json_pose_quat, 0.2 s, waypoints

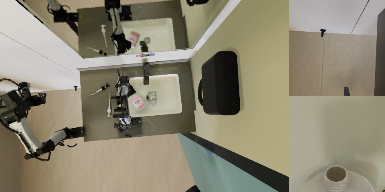R 238 -284 78, -9 -19 -98, 40 -91 13, 56. L 281 271 437, 48 0 -88, -2 -100 -1, 94. Camera 66 -374 1445, 10 -1 -100, -17 -98 0
{"right": {"position": [0.238, -0.284, 0.078], "rotation": [0.082, 0.974, 0.200, -0.065], "gripper": 0.056}, "left": {"position": [0.281, 0.271, 0.437], "rotation": [0.005, -0.969, 0.010, -0.247], "gripper": 0.094}}

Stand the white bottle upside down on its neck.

{"right": {"position": [0.235, -0.290, 0.038], "rotation": [0.073, 0.974, 0.206, -0.051]}}
